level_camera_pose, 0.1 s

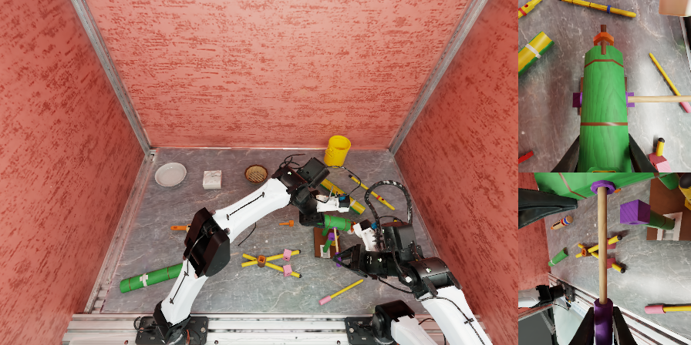R 234 721 269, -66 68 32, 70 71 -5, 14. L 199 714 392, 54 84 -5, -8 0 -100, 38. Camera 883, 1 77 63, 100 -1 0
R559680317434568532570571495014 L550678348554584495492500400038

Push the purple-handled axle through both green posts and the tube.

R558680316434568532570571494000 L550678348554584495492500400000
